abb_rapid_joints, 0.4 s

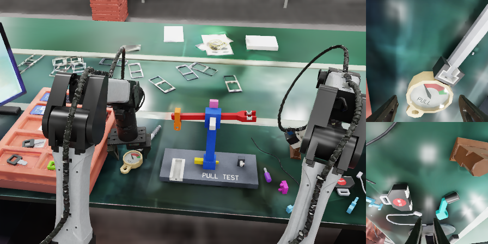R joints -20 126 107 -64 12 -114, 419 -389 86, 5 -24 -97, 100 6 4, 16. L joints -3 120 85 -54 0 -14, 392 179 29, 3 0 -100, 18 -98 1, 82. Camera -262 -45 730, 76 8 -64, 10 -99 0
T_ROB_R: MoveAbsJ [-19.9,125.8,107.3,-63.8,12.4,-113.8], vmax, fine, tool0;
T_ROB_R: g_MoveTo 16.4;
T_ROB_L: MoveAbsJ [-3.4,119.7,85.3,-54.3,0.2,-13.7], vmax, fine, tool0;
T_ROB_L: g_MoveTo 82.0;

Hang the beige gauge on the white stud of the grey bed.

T_ROB_R: g_MoveTo 17.0;
T_ROB_L: MoveAbsJ [-3.4,121.8,85.3,-52.9,0.5,-13.7], vmax, fine, tool0;
T_ROB_L: g_MoveTo 82.7;
